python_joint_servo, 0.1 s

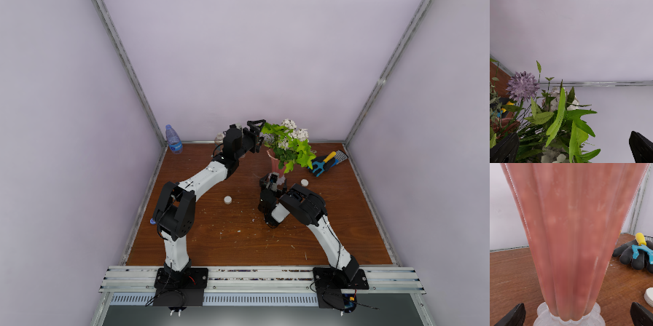R joints 46 139 59 80 68 -1, 438 -100 69, 91 -41 1, -41 -91 3, 91. L joints -29 108 85 22 12 -90, 498 -11 339, 75 -66 -1, 1 0 100, 91. Camera -128 61 891, 63 0 -78, 0 -100 0
right.servo_j([0.804, 2.430, 1.038, 1.394, 1.191, -0.021])
right.gripper.move(0.091)
left.servo_j([-0.503, 1.884, 1.487, 0.390, 0.217, -1.575])
left.gripper.move(0.091)

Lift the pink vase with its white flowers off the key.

right.servo_j([0.746, 2.483, 1.098, 1.498, 1.113, -0.106])
left.servo_j([-0.515, 1.994, 1.645, 0.331, 0.203, -1.572])
